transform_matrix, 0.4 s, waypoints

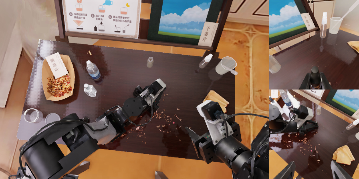R 248 -217 208, 53 43 -73, 62 -78 -1, 66. L 380 -122 42, 73 -62 -27, -65 -76 0, 18. Camera 179 -53 760, 24 3 -97, 14 -99 0
right matrix: 0.573 0.621 0.535 0.248 0.447 -0.784 0.431 -0.217 0.687 -0.008 -0.727 0.208; gripper: 0.066
left matrix: 0.206 -0.649 0.732 0.380 -0.180 -0.760 -0.624 -0.122 0.962 -0.003 -0.274 0.042; gripper: 0.018

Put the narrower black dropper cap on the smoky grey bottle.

right matrix: 0.564 0.626 0.539 0.248 0.450 -0.780 0.436 -0.217 0.693 -0.003 -0.721 0.207; gripper: 0.067
left gripper: 0.053
